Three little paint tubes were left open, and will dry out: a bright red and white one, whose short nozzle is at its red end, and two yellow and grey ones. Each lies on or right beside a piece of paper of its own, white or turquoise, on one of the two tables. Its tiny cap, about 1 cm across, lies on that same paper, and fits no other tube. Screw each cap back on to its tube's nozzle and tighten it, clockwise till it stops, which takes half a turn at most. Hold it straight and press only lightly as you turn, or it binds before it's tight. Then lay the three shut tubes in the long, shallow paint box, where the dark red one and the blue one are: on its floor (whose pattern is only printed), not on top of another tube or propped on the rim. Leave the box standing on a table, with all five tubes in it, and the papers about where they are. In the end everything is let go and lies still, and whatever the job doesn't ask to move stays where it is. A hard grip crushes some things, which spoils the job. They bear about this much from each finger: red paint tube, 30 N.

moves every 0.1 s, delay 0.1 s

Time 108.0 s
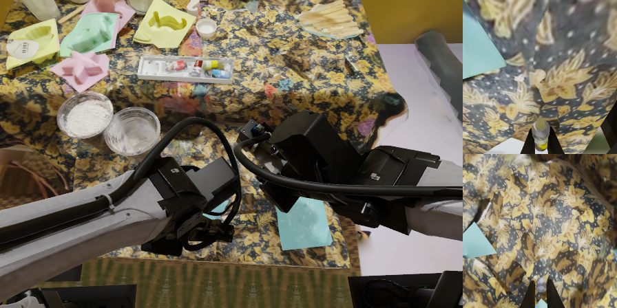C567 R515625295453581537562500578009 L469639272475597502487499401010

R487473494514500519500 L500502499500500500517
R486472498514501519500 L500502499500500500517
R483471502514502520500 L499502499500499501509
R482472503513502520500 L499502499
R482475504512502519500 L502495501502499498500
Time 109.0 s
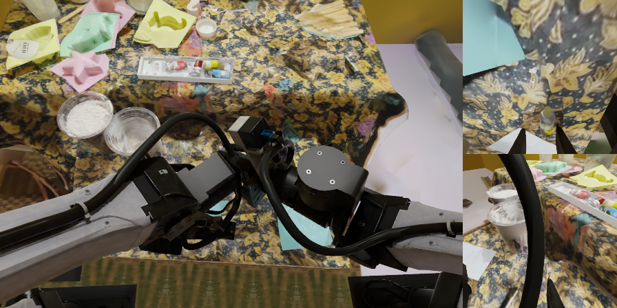C567 R497607301422523559561502579009 L471634273483598508488506401029

R499496489511496513500 L496484497493502487500
R499494487511496511500 L494488496490503482500
R499495487508496507500 L497492495492504485500
R499498488504497502500 L499493492493506483500
R500498489502497501500 L501492493495506480500
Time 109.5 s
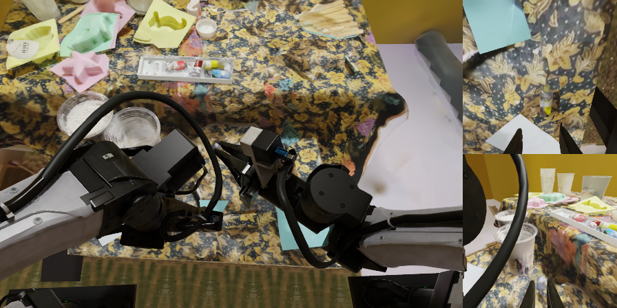C567 R496606301420504559559500580009 L468631272499600498491498400032

R500495490501497502500 L501492495497505482500
R501495491501497502500 L504490496498506480500
R501496491 L504491496498505477500
R500495492 L503492497498504474500
R500494495 L505493497498504472500
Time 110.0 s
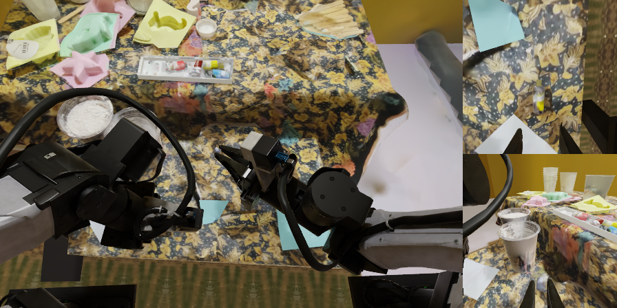C567 R496606299418504558558500582009 L465630271523597494492496400032

R500494497 L507494498499505471500
R500493499 L508494499500505470500
R500493499 L509492499501506477500
R501494500 L510491498502506485500
R501495500 L509492499503505491500
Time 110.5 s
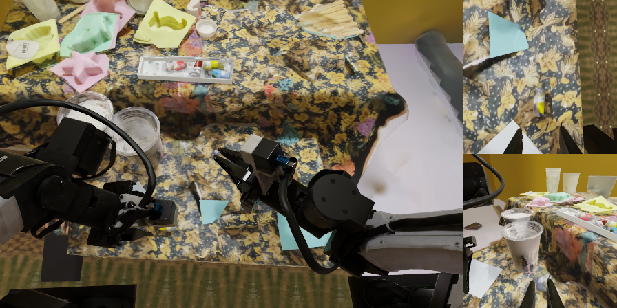C567 R496605298418503557557500582009 L466631271549587491490495401032

L506495499502503494500
L504495500502502496500
L503496501502502497500
L502496501502501498500
L501497501
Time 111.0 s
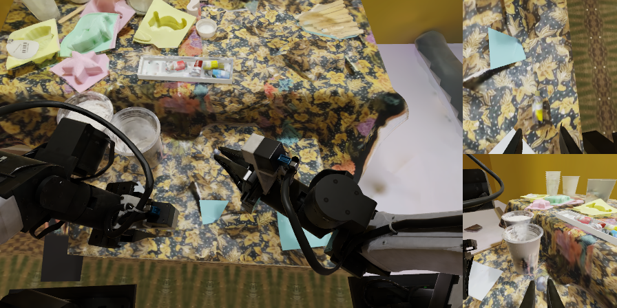C567 R496605298418502557557500582009 L467630271552585491488497401032

L501497501
hold
hold
hold
L503508501
L505515501
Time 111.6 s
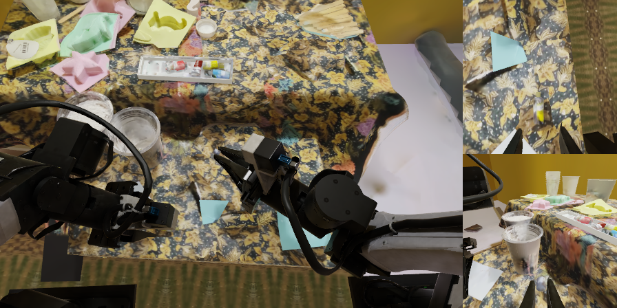C567 R496605298418502557557500582009 L467629272553584493488500401032

L505519498498501501500
L504519494495501501500
L504517494495500501500
L504514494496500501500
L504513494496500501500
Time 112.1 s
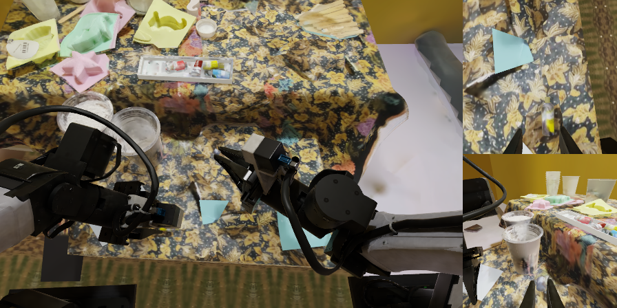C567 R496605298418502557557500582009 L469635273554584494487502401032

L503510494496500501500
L502511494495500502495
L501512495496499502495
L500511495496499501495
L500509494496499502494
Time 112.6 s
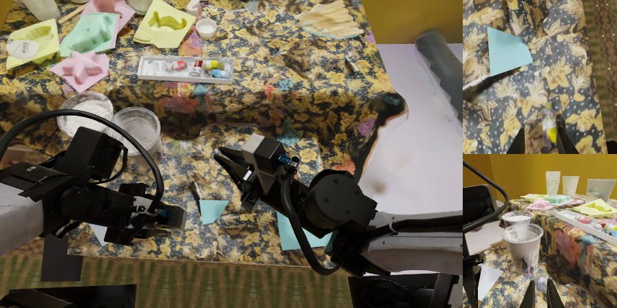C567 R496605298418502557557500582009 L470638273554584494486502401027

L500507495496500502495
L500505496496500501500
L500505496496500501500
L500504496497500501500
L500503497
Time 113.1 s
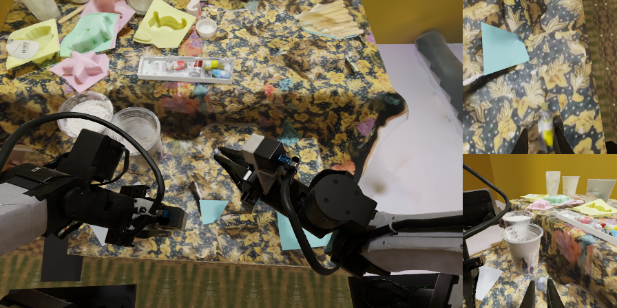C567 R496605298418502557557500582009 L470639272554584492486499401022

L501502498499500501495
L500501498499500501495
L500501499499499501492
L499501500500499500492
L499501500500500500494
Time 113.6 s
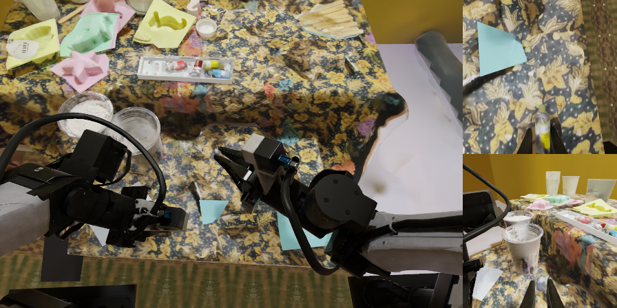C567 R496605298418502557557500582009 L470639272553584491487498401011

L499501500500500500495
L499501500500500500495
L499501500500500500495
L499501500500500500506
hold
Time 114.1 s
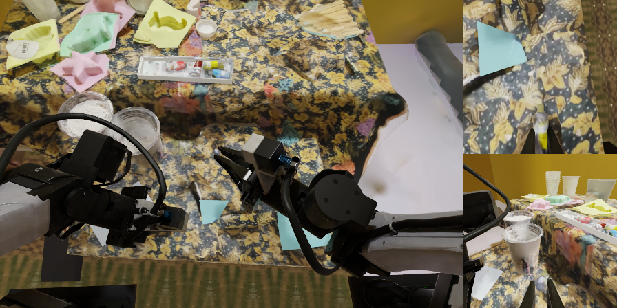C567 R496605298418502557557500582009 L470639272553584491487498401010

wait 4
L501491503505500499500
L503482508511500497500
L503470513512502497500
L503460517511503497500
L509447525513508495500
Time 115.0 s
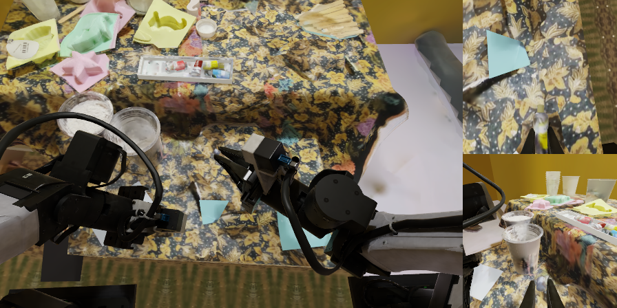C567 R496605298418502557557500582009 L470635271554584493485501401010

L518433537520513492500
L524428544519517490500
L527429544515519491500
L525446545508517494500
L521461543504514497500
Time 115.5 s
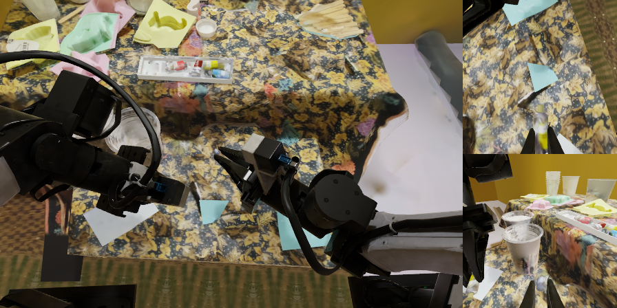C567 R496605298418502557557500582009 L476613286558581493469515406010

L516472539501511499500
L513476532502509499500
L514478527503508499500
L514480522503507500500
L514483519503506501500
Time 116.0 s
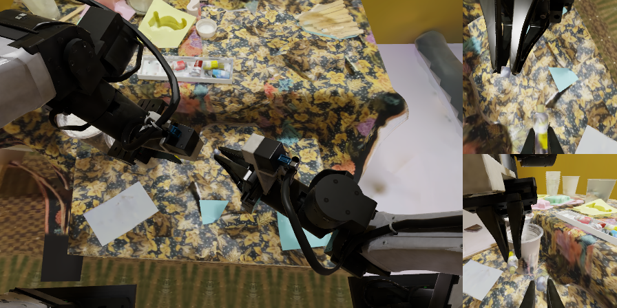C567 R496605298418502557557500582009 L480608298555582483459509409010

L512486516503506501500
L510487514503505501500
L509487513503504501500
L509487512503504501500
L508487512503504501500
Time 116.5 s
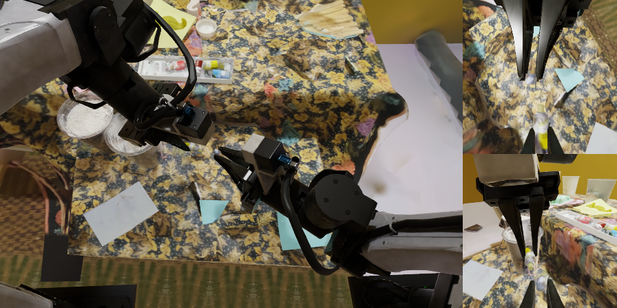C567 R496605298418502557557500582009 L483607302551583478454505412010

L508488511503503501500
L506489509503503501500
L505490506503502500500
L504490505504501499500
L504490505504501499500
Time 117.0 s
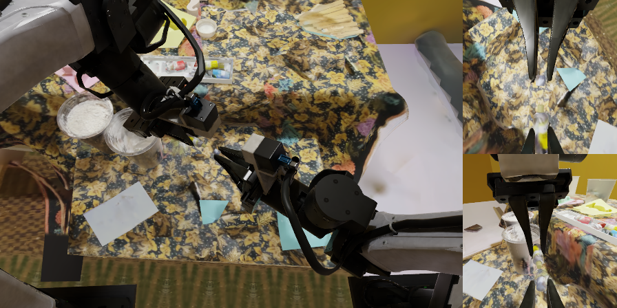C567 R496605298418502557557500582009 L484606303550583476452504413010

L503490504503501499500
L503490504503501499500
L503491503503501499500
L502494502
L501496501
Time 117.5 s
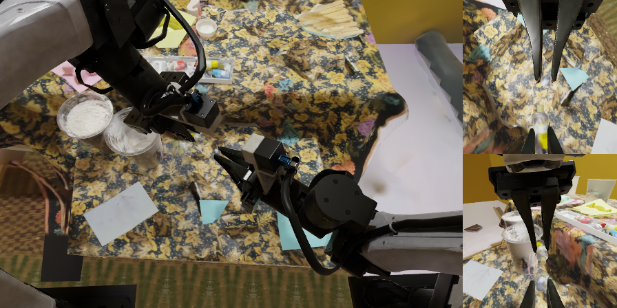C567 R496605298418502557557500582009 L485605304550584478451506413010

L500498500
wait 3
L502501499500501499500
L504504498499503498500
L504505497499504498500
L504505498499503498500
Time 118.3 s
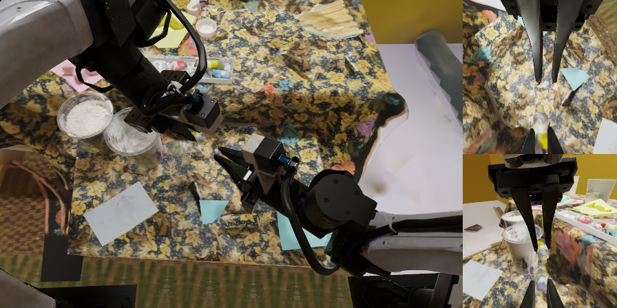C567 R496605298418502557557500582009 L486604304550584478449508414010

L503505498498501498500
L503504498497500498500
L502504498497500499500
L502504498497500499500
L502505499
L502504499
L501502499
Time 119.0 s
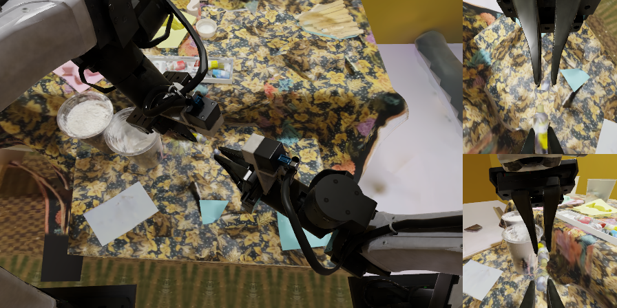C567 R496605298418502557557500582009 L486605304551583476448507415010

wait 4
L500502498
L500502497
L502502495499501500500
L504502493499502501500
L505502493
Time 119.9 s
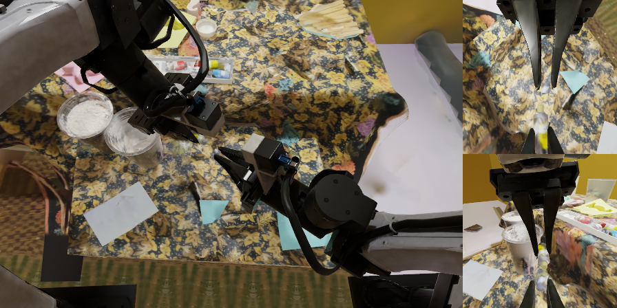C567 R496605298418502557557500582009 L487605303551582475447507415010

L504502494499502500500
L503502494499502500500
L504502494500502500500
L505502493500503501500
L506502491499503501500
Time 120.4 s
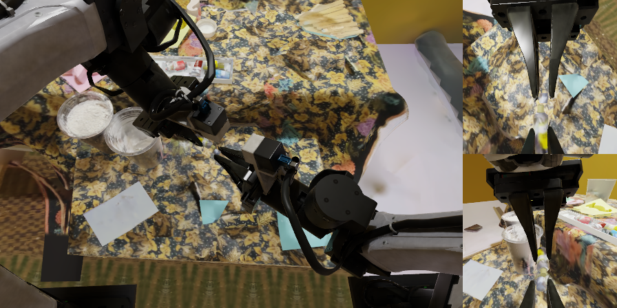C567 R496605298418502557557500582009 L489605302550583474445507417010

L506501492
L506500493
L506499494
L505499495
L503499497
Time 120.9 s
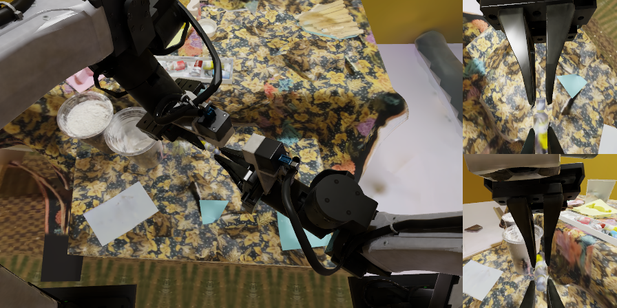C567 R496604298418502557557500582009 L490606301548584474443507418010

L503499497
L503499497
L502499497
L502499497
L502499497
L502499498
L502499498
L502499498
L502499498
R499501501516501489500 L502499498503506497500
R499500501532501478500 L503498498506512495500
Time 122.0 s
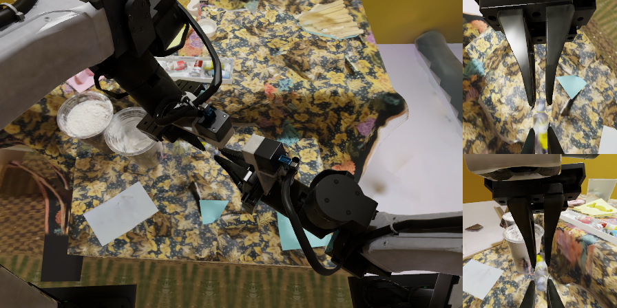C567 R496605298418502557557498582009 L490606301548583473443507418010

R499500501545501469500 L502497498507510500500
R499500501551501464500 L502497498508506505500
R500500502554501462500 L502497498502497507500
R500498503557501462500 L502495498498489508500
R500495503558500463500 L503493498494486504500
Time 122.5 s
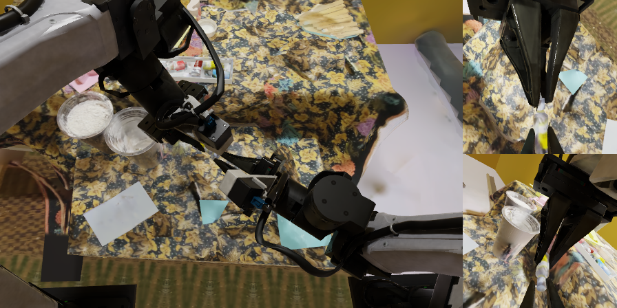C567 R496606298417504556539433563009 L490607301544586474440507420010

R500495503558500462500 L503493499492486501500
R499494502558500462500 L503494499492490496500
R499494502558500462500 L503494498491494491500
R499495502558500462500 L503495499495500489500
R499495502558500462500 L504495500499506488500
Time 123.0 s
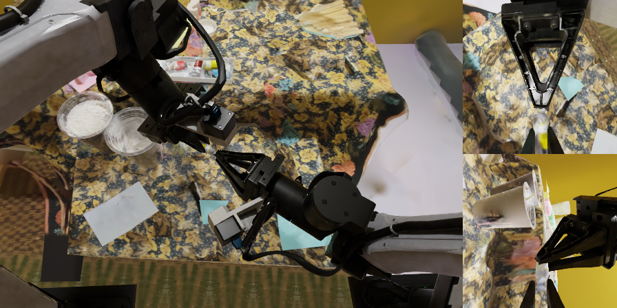C567 R496605298417503555498400502009 L490607300549582472449501414010

R499496502542501473500 L504496499504512489500
R499496502527501483500 L503496499508516490500
R499497502514501492500 L503496499507510496500
R500497503508501496500 L503496499505504502500
R500497503505501498500 L502496499501498504500
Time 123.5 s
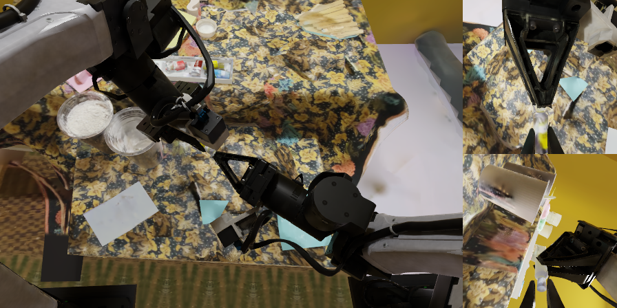C567 R496604298417503555476408469009 L490607301552581471440509420010

R500497503503501499500 L502496499500496505500
R499496502 L502495499500497504500
R499496502 L502495499501498503500
R499495502 L502494500
R499495502 L502494500
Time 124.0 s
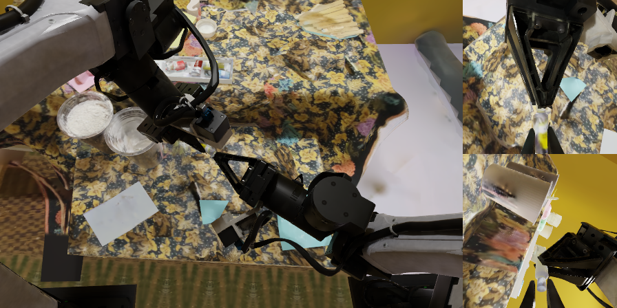C567 R496605298417504555474409468009 L490607300550582471444505418010

R499495502 L502494500
R499495502 L502494500503501501500
R499495502 L502494500503501501500
R499495501 L502494500503501501500
R498495501485501513508 L502494500503501501500
R499495502467501525500 L502494500503501501500
R499495503453502535500 L502494500503501501500
R499495502445502540500 L502494500
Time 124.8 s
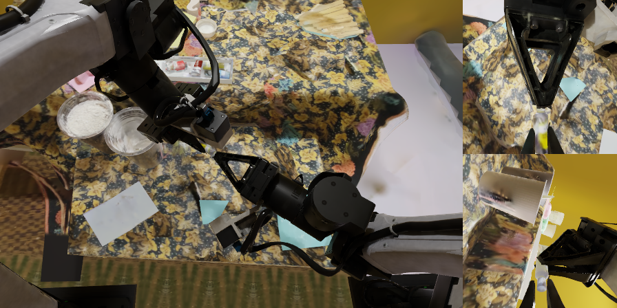C567 R496605298417504555488401489009 L490607300550582471444505418010

R499495502441502543500 L502494500
R499495502439502544500 L503493500
R499495502439502545500 L503493500
R499494502438502545500 L502493501
R499495502438502545500 L502493501
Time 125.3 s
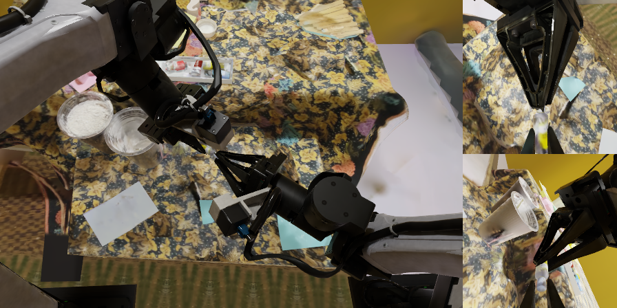C567 R496606298417504556535425557009 L490607300549582471443505418010

R499494502438502545500 L502493501
R499494502438501545500 L502493501
R499494502438501545500 L502493502
R499495502438501545500 L501493502
R500500500500500500500 L501494502
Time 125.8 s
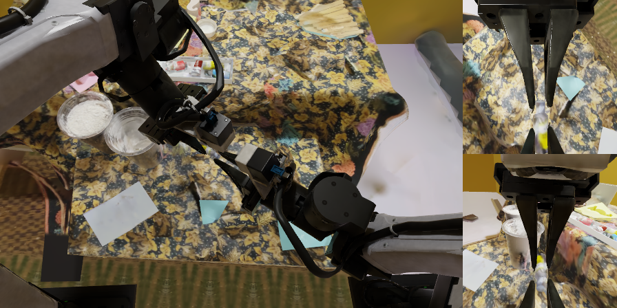C567 R496606297418504557557497582009 L490607300547583472442505418010

R500500500500500500500 L501494502
R500500500505500496500 L502494502
L501494502
L501495502
L501495501
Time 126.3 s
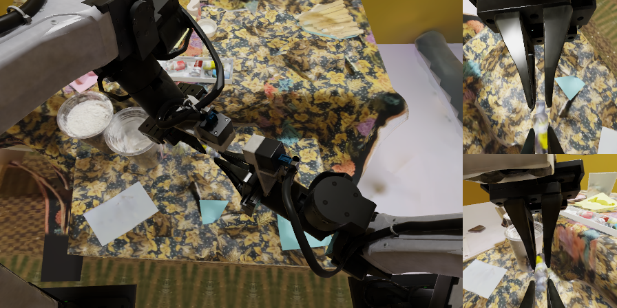C567 R496605297418503557557505582009 L490607300547583472442505418010

L501496501
L501496501
L501497501
R500502500 L501498501
R500502500 L501498501
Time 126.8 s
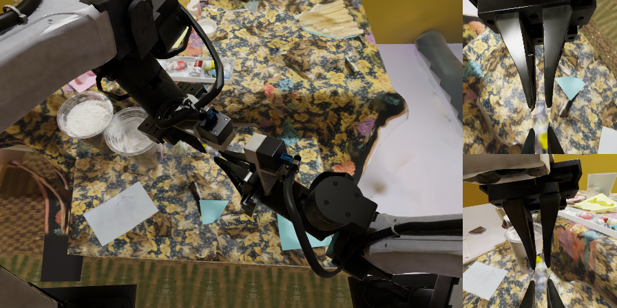C567 R496605297418503557557506582009 L490606300548583472442506418010

R500502500489500507500 L500499502
R499502500479500514500 L498501503
R499503500470500520500 L497501503500499499500
R499503500466500523500 L496501504
R499504499464500524500 L495502504499498500500
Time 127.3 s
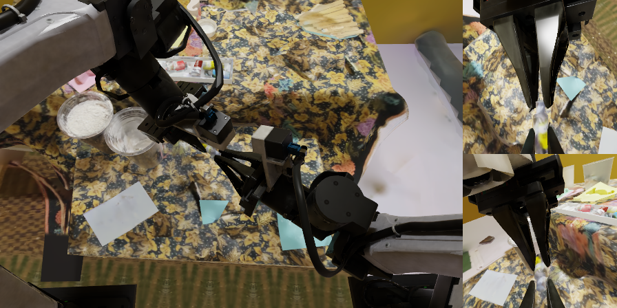C567 R496605298418503557555534577010 L490606300549583472443506418010

R499504499462500525500 L495502504
R499505499462500525500 L495503504
R499505499462500525500 L494503505
R500505500472500518500 L494504505
R500505500483500511500 L494504505
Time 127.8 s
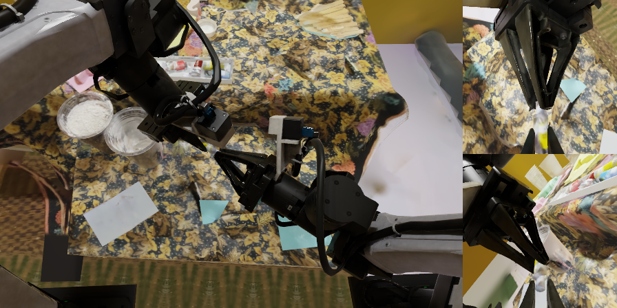C567 R496604297418503558539577551009 L491605300550582472444507418010

R499505499491500505500 L494505503
R499506499496499501500 L495505503
R500506500 L495505502
R499506499 L495505502
R499506499 L495505502
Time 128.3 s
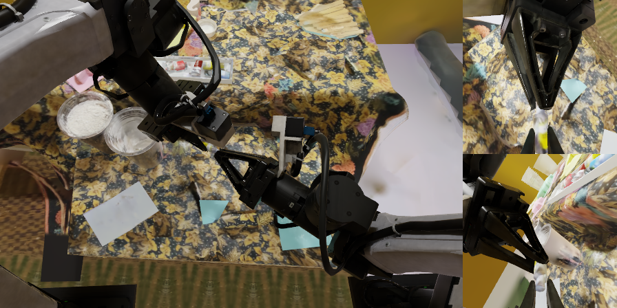C567 R496604297418503557535582545009 L491605300551582472443507418010

R499506499 L496505502
R500506499 L496505502
R500505498 L497504501
R500505498 L497504501
R500505498 L497504501
R500504498499499499518 L497504501
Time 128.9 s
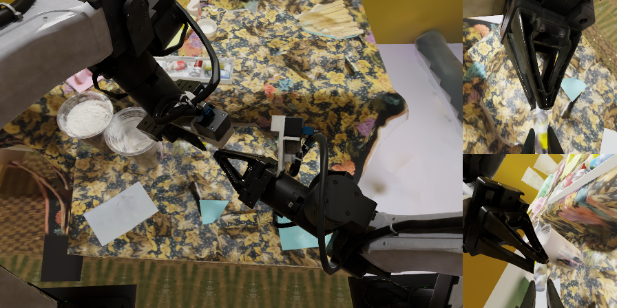C567 R495604298418503557534582545009 L490605301550582472443507418010

R501504498500500499518 L497503501
R502500499500500500509 L499503500
R502493501 L501503498
R502491501502501502500 L501503498
R501492501 L501503498
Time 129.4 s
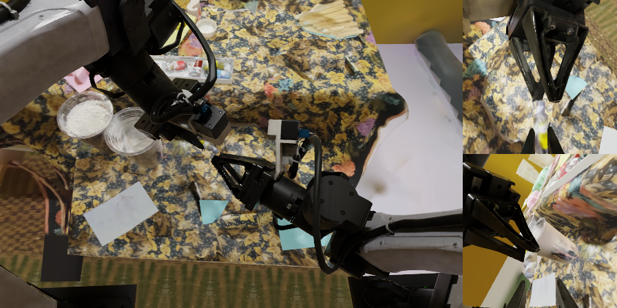C567 R495608297417507556536582544026 L489605301550582473444507417010

R502492500 L500503499
R503492500 L500503499
R507492497 L500502499
R511490494502501502500 L500502499
R515489490502501503500 L497500505500496501500
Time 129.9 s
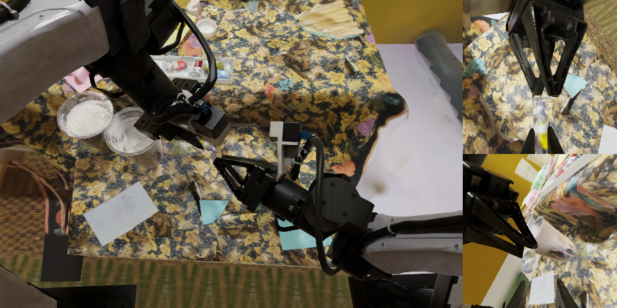C567 R497608296417508556537582544026 L489606301550583473444507417010

R518489489502501503500 L494499510500491503500
R513491492 L489495516499485505500
R506492497 L486491522500479506500
R501492500 L483488527501476506500
R501493500 L481486528501474507500
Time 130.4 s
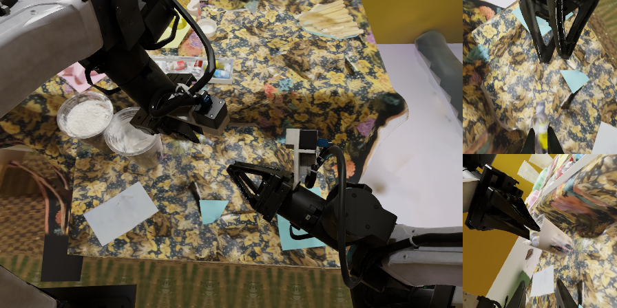C567 R502607293417506556536582544026 L486605306548585480457503410010

R501493500 L481484529501474506500
R501493500 L480482531501473506500
R500494500 L479484534500473506500
R500496500 L478486537499473506500
R500498500 L476494539496474506500
